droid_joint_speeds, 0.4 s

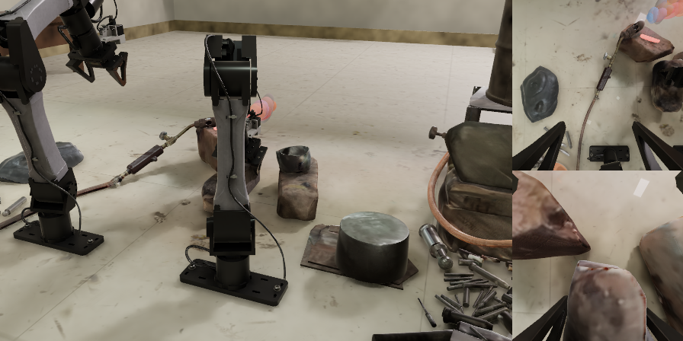R joints 24 103 69 -29 8 23, 395 -57 65, 45 6 -89, -1 -100 -7, 82. L joints 12 76 97 -83 6 12, 277 258 298, 47 0 -88, -1 -100 -1, 92. Camera -675 -532 549, 85 35 -39, 38 -93 0

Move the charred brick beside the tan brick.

[-0.03, 0.15, 0.06, 0.00, -0.09, 0.02, 0.55, 0.00, 0.00, 0.00, 0.00, 0.00, 0.00, 0.00]
